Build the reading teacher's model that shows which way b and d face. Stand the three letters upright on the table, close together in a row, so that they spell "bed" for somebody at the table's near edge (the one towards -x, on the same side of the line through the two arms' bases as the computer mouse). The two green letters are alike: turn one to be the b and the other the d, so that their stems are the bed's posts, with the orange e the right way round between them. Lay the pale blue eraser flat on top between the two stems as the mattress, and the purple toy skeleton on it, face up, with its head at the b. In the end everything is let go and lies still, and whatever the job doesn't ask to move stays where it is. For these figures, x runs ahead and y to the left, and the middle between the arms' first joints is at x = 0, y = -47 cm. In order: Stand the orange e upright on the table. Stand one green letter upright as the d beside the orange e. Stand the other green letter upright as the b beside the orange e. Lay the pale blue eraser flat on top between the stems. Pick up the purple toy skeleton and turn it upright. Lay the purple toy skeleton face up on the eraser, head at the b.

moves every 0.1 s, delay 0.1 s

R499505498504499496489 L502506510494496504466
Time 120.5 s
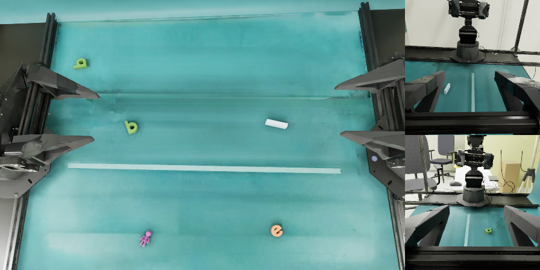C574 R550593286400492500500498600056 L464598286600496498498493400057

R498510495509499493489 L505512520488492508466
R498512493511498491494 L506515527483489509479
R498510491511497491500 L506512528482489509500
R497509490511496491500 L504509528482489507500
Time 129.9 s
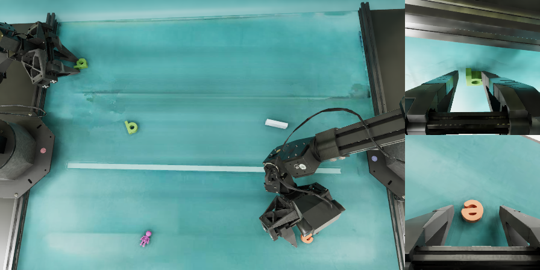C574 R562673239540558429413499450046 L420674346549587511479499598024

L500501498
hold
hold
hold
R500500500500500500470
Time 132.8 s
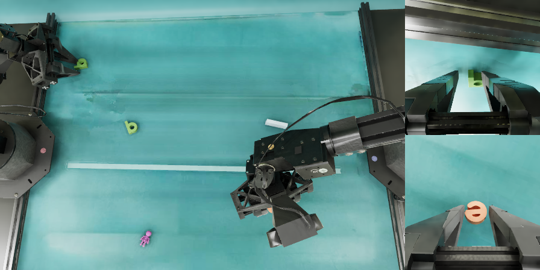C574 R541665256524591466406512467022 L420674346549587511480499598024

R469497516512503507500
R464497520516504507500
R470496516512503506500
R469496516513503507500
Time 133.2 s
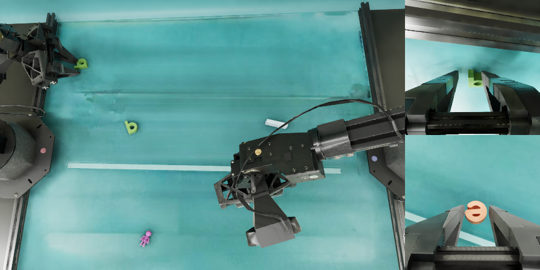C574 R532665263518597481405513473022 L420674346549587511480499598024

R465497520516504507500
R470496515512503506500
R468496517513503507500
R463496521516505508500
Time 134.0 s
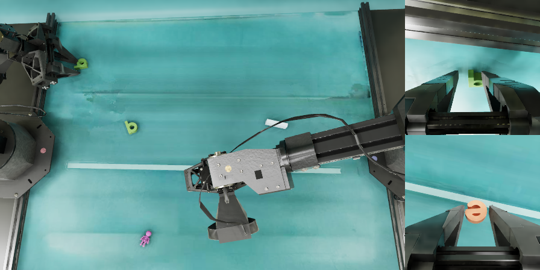C574 R515667275510599514402512486022 L420674346549587511480499598024

R469496516514503507500
R465497519516504508500
R471495514512503507500
R473495513512503507500
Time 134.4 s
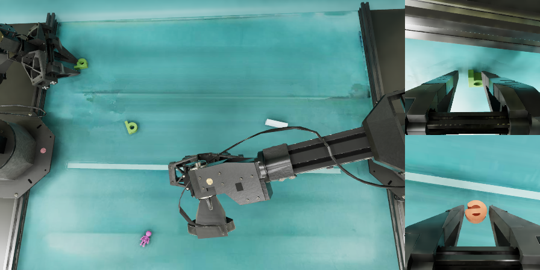C574 R507669282507595531401510492022 L420674346549587511480499598024

R473495513513503507500
R473495513513503507500
R478492509509502506500
R481492508507501506500
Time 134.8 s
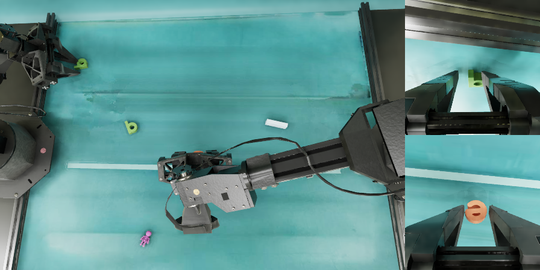C574 R501670286505590544400507497022 L420674346549587511480499598024

R482492507507501506500
R482492507507502506500
R483492505506501506500
R484491505505501506500
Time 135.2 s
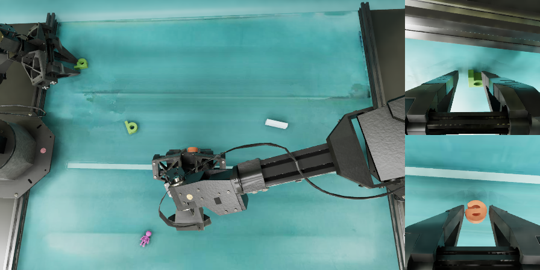C574 R498671289504586551400505500022 L420674346549587511480499598024

R485491505505501506500
R484491504506501506500
R485490503504501506500
R488490501502501505500
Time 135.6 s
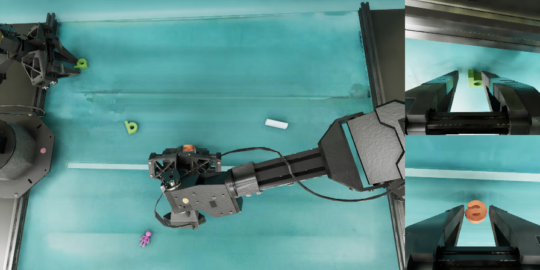C574 R495672290504582556400504501022 L420674346549587511480499598024

R490489500501500504500
R491489500501500504500
R491489500500500505500
R491489499500500505500
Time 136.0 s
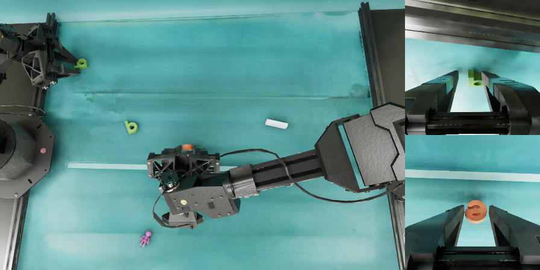C574 R495672291504582558400503502022 L420674346549587511480499598024

R492489500500500504500
R494491500
R497494500
R498495500
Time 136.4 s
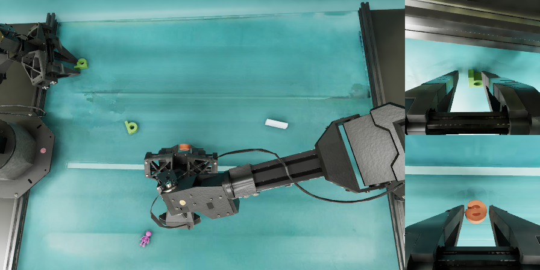C574 R493671291502582558400501502022 L420674346549587511480499598024

R499495500
R499496500
R500498500
hold
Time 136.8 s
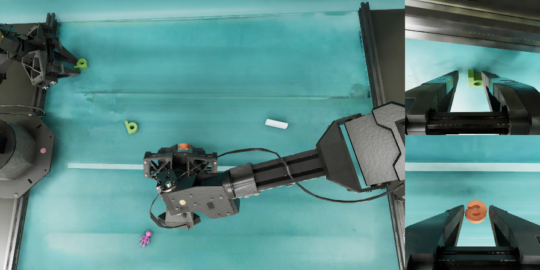C574 R493670291501582558400500502022 L420674346549587511480499598024

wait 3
R501504500
R502507500
R502509500
R503510500500500500500
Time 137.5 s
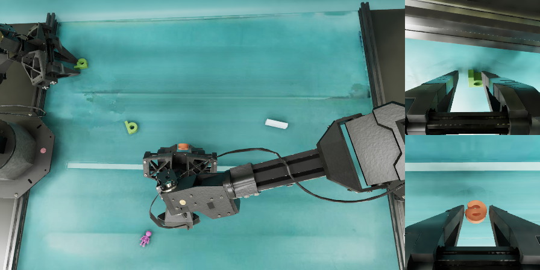C574 R492670291500582558400498502022 L420674346549587511480499598024

R504511501
R503511500
R504510501
R503510500
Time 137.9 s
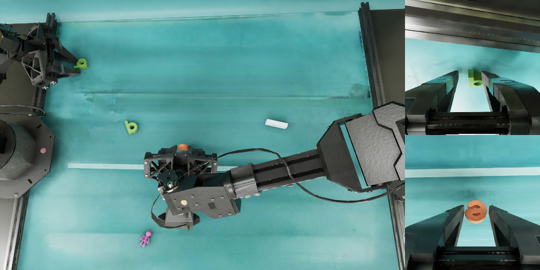C574 R492671290499582557400497502022 L420674346549587511480499598024

R504511501
R504512501
R504514500
R505515501
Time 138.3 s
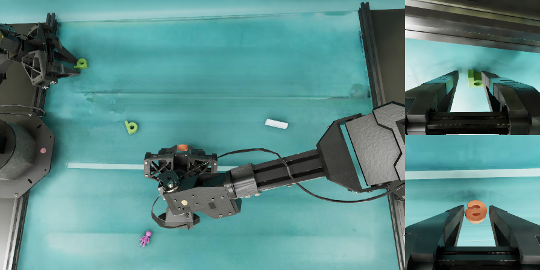C574 R492672290498582557400496502022 L420674346549587511480499598024

R504515501
R505516501500500497500
R505516501501500497500
R505516501
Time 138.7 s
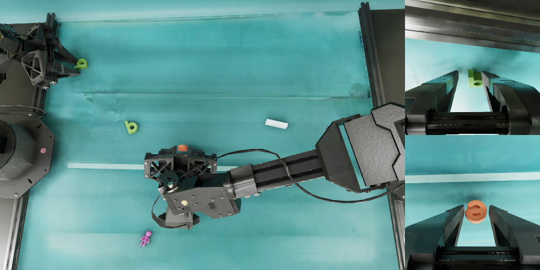C574 R492673290498582557400496502022 L420674346549587511480499598024

R504516500
R503515501500500498500
R500500500500500500500
R500500500
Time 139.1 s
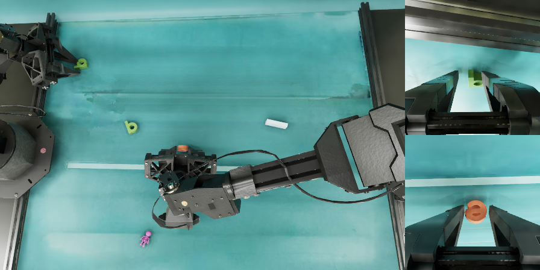C574 R492674290498582558400496502022 L420674346549587511480499598024

hold
hold
R500500500500500500515 L500501500500500500477
R500499500500500500515 L500501500500500500477
R500498500500500500509 L500500500499500500490
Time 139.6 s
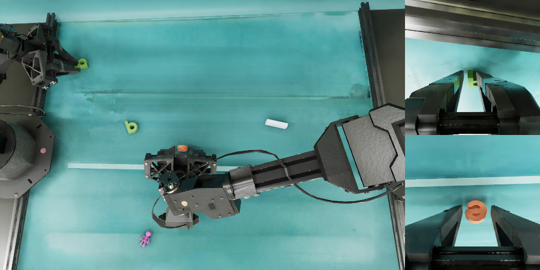C574 R492674290497582558400496502031 L420674346549587511479499598008

R500497500 L500500500499501500495
R498490498 L500500501500500500495
R498484496499500501500 L500500501500500500495
R498474493 L500486502501500500495
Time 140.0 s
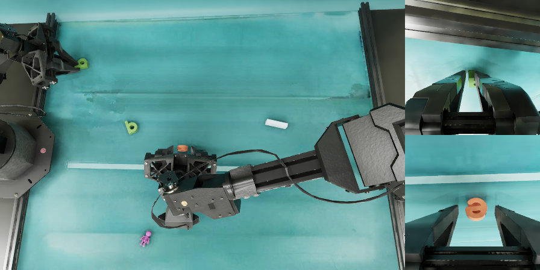C574 R492672290498582558400496502036 L420674346549587510480500598006

R498468492 L500472503
R506474494497507502500 L505474502505509499495
R513482497494514503500 L509483499508517499495
R519489501492519503500 L512491496508521499495
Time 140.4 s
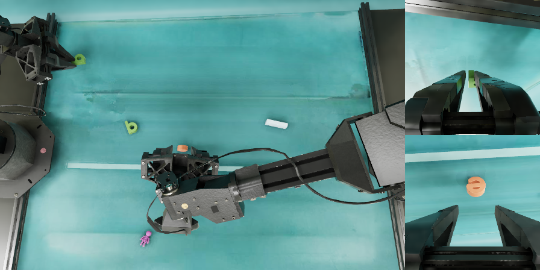C574 R493663288498583556400493507036 L420668345549586509485498599006

R523492504490520502500 L514492495508522498495
R526494507490521502500 L515493495508522498495
R527495508490522502500 L515493496508522498495
R528496507491522501500 L515494495507521497495
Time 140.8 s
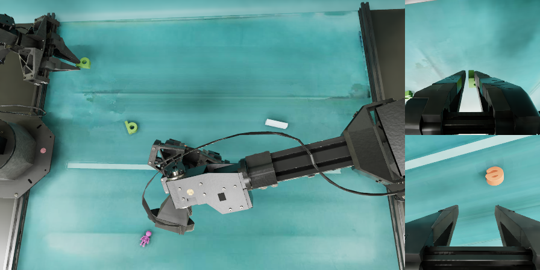C574 R500659287506589545405491531036 L425666343553585503512489599006

R529497507491521501500 L515495494507522497495
R530498506490521501500 L515495494507522497495
R530498507490521501500 L516495495507522497495
R530500507490521502500 L516495495507521496495
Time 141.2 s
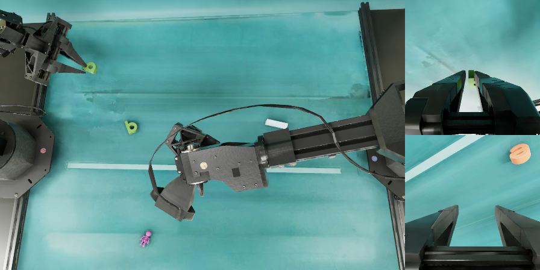C574 R509657288513594533417493555036 L430665340555583495537480591006

R531500507490521502500 L516495494507522496495
R531501506490521502500 L516495494507521495495
R531502506490521501500 L516495494507522495495
R531503506490521501500 L516496493507521495495
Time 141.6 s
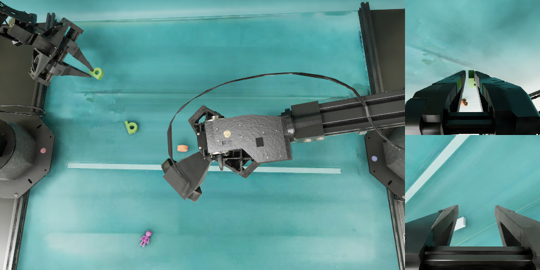C574 R519655290515597518433497574036 L435664337557581487559471576006

R531503506490522501500 L517495494507521495495
R531504506490522501500 L517496494507522494495
R530505505489521502500 L517495493507522494495
R530506505489521502500 L517495494507521494495
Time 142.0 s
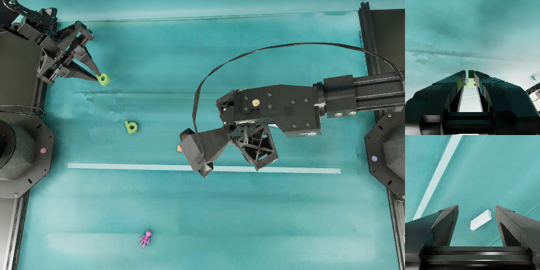C574 R529654291514599503454504589036 L440663334557579478574462555006

R530506505489522501500 L517495493507521493495
R529507504490522501500 L517496493507522493495
R529508504490522501500 L517496493506521493495
R527509504489522501500 L518495494506521492495
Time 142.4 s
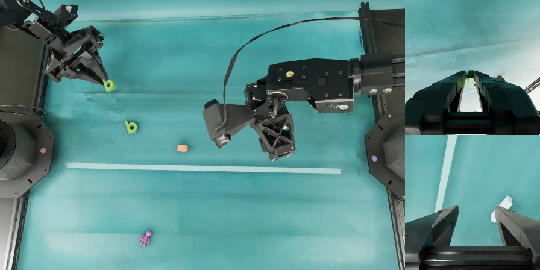C574 R538654293509599488477514596036 L445663331556577468583453531006

R527509504489522501500 L518495493507521492495
R526510504489522501500 L517495493507521491495
R524510503489522501500 L518496493507521491495
R524512502489522501500 L518496493506521491495
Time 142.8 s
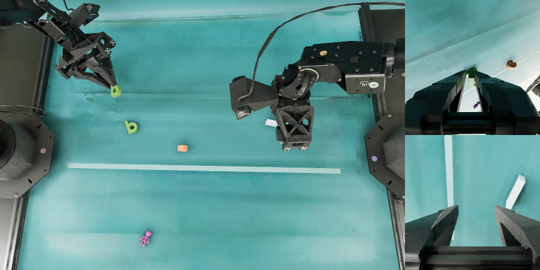C574 R547654294500597475500525597036 L450662328553574460583444506006

R523512502489522500500 L519495493506521490495
R516511501492515499500 L518495493506521490495
R508509500495508498500 L518495493506520490495
R505508498497503498500 L518496492506520489495
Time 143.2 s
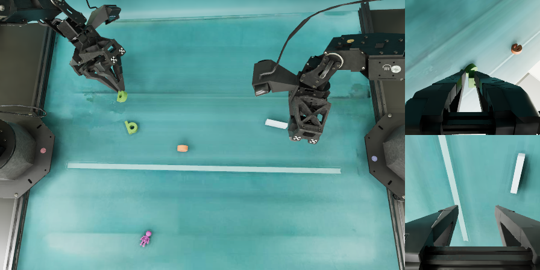C574 R552655296491594468519534592036 L456662325550572451574436481006

R504508498498502498500 L518496492505521489495
R503508498498501498500 L519495492505521489495
R503509498498501497500 L519495493505520488495
R503508499498501497500 L519496492505520487495
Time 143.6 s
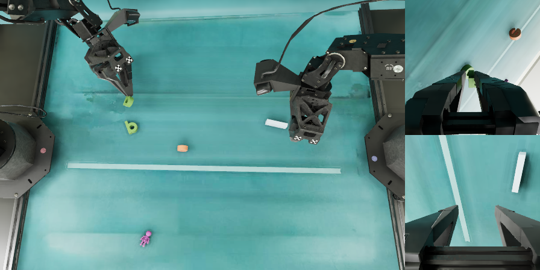C574 R553656295490594467520534592036 L461662322545569443559429461006

R502505499 L519495493505520487495
R501503500 L519495492505520487495
L519495492505519487495
L519495492505519486495
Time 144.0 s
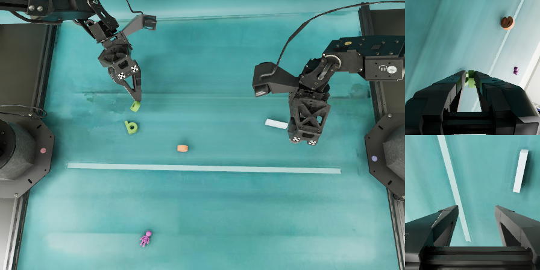C574 R553657295492594466521535591036 L467662319539566436537425445006

L519495492504519486495
L519494492504519485495
L520494492504519485495
L520494492504519485495
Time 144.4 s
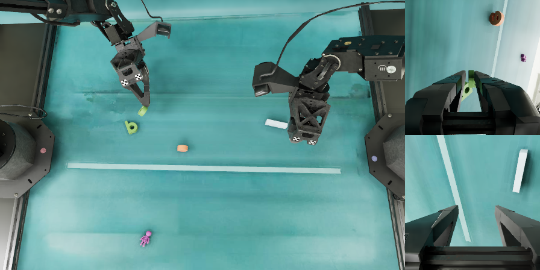C574 R553657295492594466521535591036 L472662316533563430511424436006

L520494492503519485495
L519494492503519484495
L518495492503518484495
L518495492503518483495
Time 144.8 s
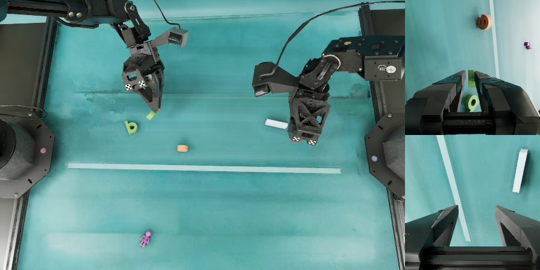C574 R553657295492594466521535591036 L478662312527561425483426434006

L519494492503518483495
L519494492502518483495
L519493492502517483495
L519493491501517483495
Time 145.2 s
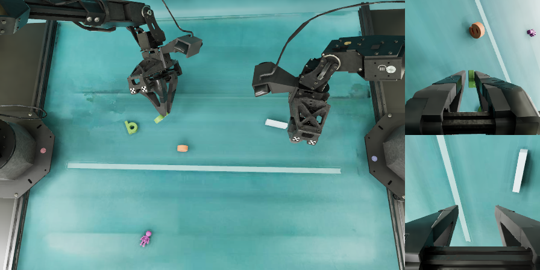C574 R553657295492594466521535591036 L483663310521558421456434439006

L519493491501517482495
L518493492501517482495
L518493492501517482495
L518493492501517481495
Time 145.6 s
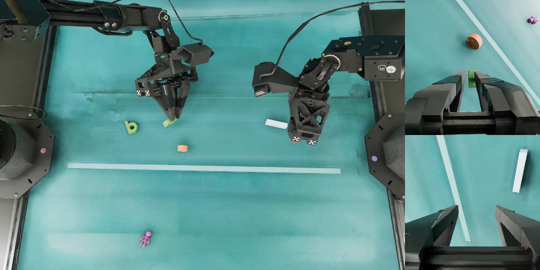C574 R553657295492594466521535591036 L489664306514555418430447452006

L518493491500517481495
L518493492500517481495
L518493493500516481495
L518493492500516481495
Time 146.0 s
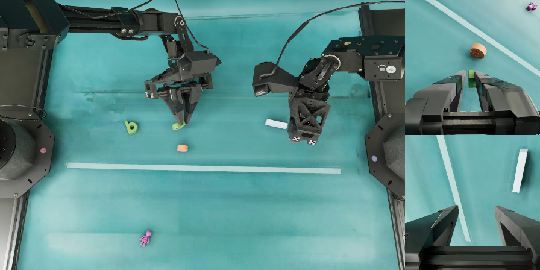C574 R553657295492594466521535591036 L493664304508553416414461467006

L517493493500515481495
L512492494499510487495
L511491495499509488495
L511491496499509487495
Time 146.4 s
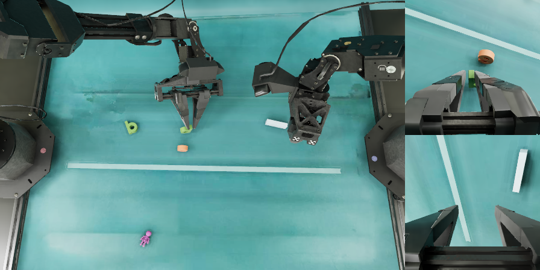C574 R553657295492594466521535591036 L497665302504552415405476482006

L512491496499510486495
L509491497500507491495
L509490496499506491495
L510490497499507489495
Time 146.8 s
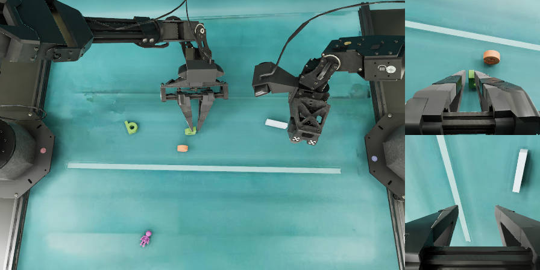C574 R553657295492594466521535591036 L499666301501551414401486491006

L511491496499509487495
L510490496499507489495
L507490497500504493495
L506489498500502495495
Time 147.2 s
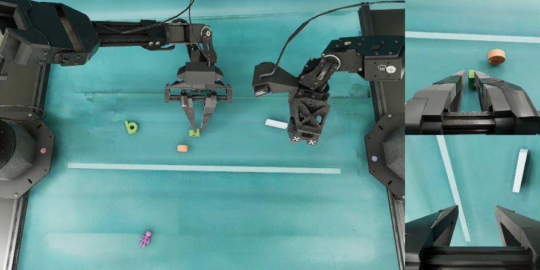C574 R553657295492594466521535591036 L501666299498550413400496500006

L505489500500501496495
L504490500500501496495
L504490500500500497495
L504490500
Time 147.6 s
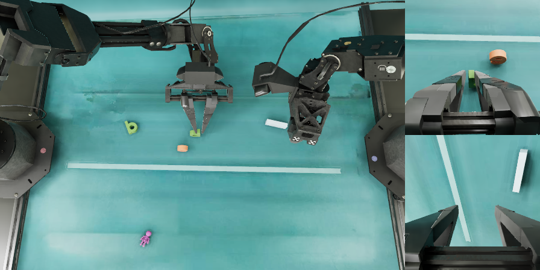C574 R553657295492594466521535591036 L501666299498550413400498501006

L503491500
L502493500
L502494500
L502495500
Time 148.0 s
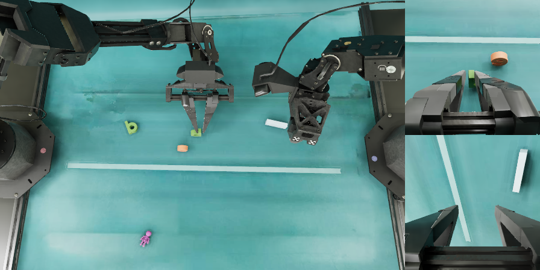C574 R553657295492594466521535591036 L502665299499550413400499501006

L501497500
hold
hold
hold
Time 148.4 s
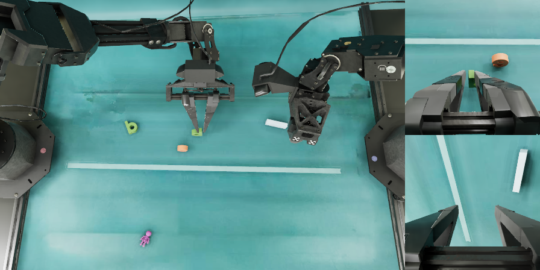C574 R553657295492594466521535591036 L502664299499550413400500501006

hold
L498500494
L497498487
L496500482
L496503480500501502495
L496504487
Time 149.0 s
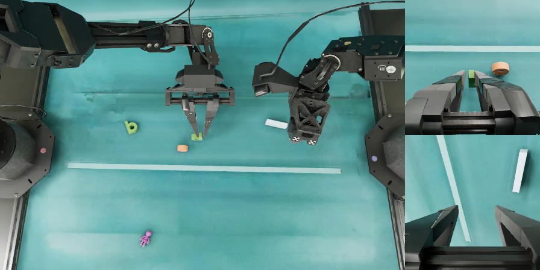C574 R553657295492594466521535591036 L502663295499550414400500501006

L496504490
L496504491
L496504490
L496504491
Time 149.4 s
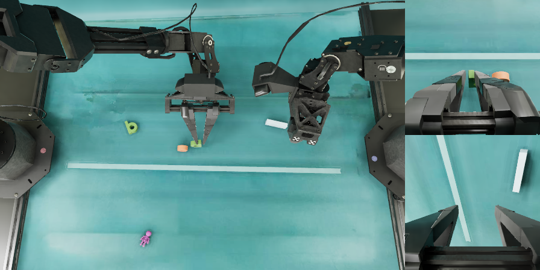C574 R553657295492594466521535591036 L502663292498551414400499502006

L496505495
L495506499
L495509500499499502495
L495511501
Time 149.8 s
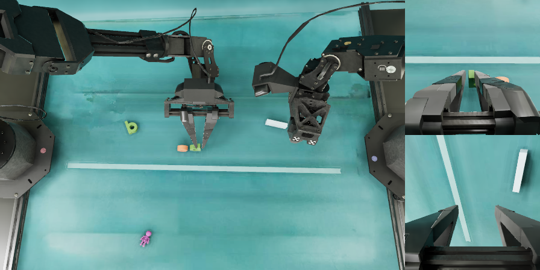C574 R553657295492594466521535591036 L501664290498551414400499502006

L496510502
L496509502
L496509501
L496509501
L496509501
L496509501
L496508501
